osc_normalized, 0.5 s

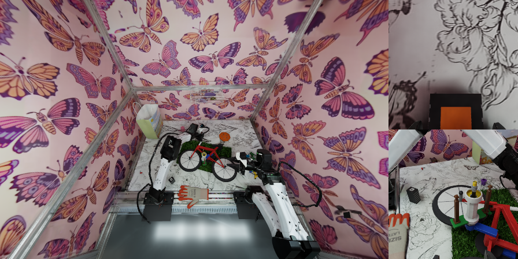R 154 -151 246, 30 92 -25, 95 -31 1, 34. L 531 -1 19, 51 -49 -71, -69 -72 0, 55. Camera -116 49 883, 64 1 -77, 0 -100 -2

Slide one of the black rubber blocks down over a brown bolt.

[0.000, 0.000, 0.000, 0.000, 0.000, 0.000, 0.28, 0.003, 0.001, 0.001, -0.003, 0.013, -0.006, 0.74]
